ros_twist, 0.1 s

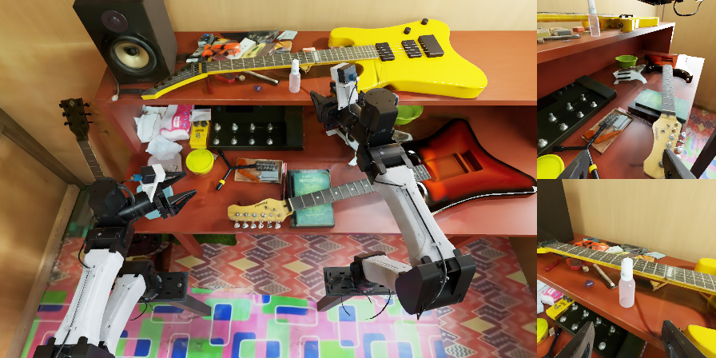R 387 -188 381, 88 45 -13, 46 -89 3, 56. L 214 165 242, 50 -86 -12, -86 -50 1, 61. Camera -148 -45 931, 47 0 -88, -3 -100 -1

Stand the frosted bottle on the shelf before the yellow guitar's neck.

right_twist: {linear: {x: 0.000, y: 0.002, z: 0.003}, angular: {x: 0.00, y: 0.00, z: 0.00}}
right_gripper: {position: 0.056}
left_twist: {linear: {x: 0.000, y: 0.000, z: 0.000}, angular: {x: 0.00, y: 0.00, z: 0.00}}
left_gripper: {position: 0.062}
